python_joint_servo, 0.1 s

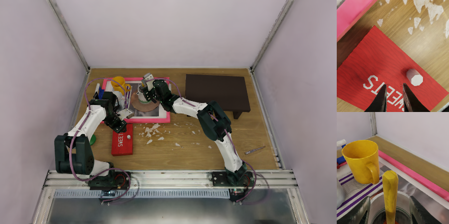R joints 45 129 94 17 0 -1, 467 152 154, 68 66 -31, 70 -72 1, 33. L joints -3 81 56 -63 14 37, 231 248 88, 2 -25 -97, -65 -74 18, 9. Camera -173 16 950, 51 0 -86, 0 -100 0
right.servo_j([0.779, 2.252, 1.642, 0.305, 0.003, -0.010])
right.gripper.move(0.033)
left.servo_j([-0.057, 1.413, 0.975, -1.098, 0.248, 0.638])
left.gripper.move(0.009)

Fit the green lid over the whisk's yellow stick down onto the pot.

right.servo_j([0.777, 2.252, 1.645, 0.299, -0.007, -0.007])
right.gripper.move(0.036)
left.servo_j([0.063, 1.308, 0.928, -0.980, 0.214, 0.529])
left.gripper.move(0.013)
